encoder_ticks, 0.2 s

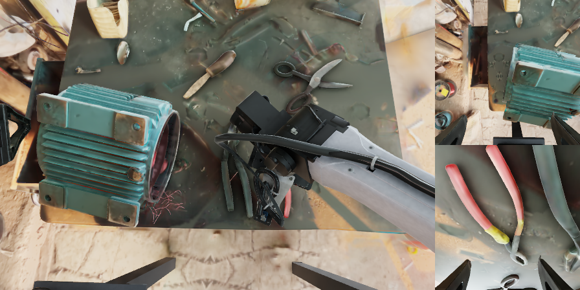R joints 45 116 87 -61 10 -114, 290 -59 55, 12 -10 -99, 35 94 -5, 74. L joints 12 78 98 -84 5 12, 278 354 306, 46 1 -89, -1 -100 -2, 92. Camera 155 52 658, 28 3 -96, 2 -100 -2
2560,3366,3042,1357,2157,745,74,2183,2936,3164,1096,2109,2179,92

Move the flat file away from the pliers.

2540,3335,3054,1392,2152,869,91,2183,2936,3164,1096,2109,2179,92
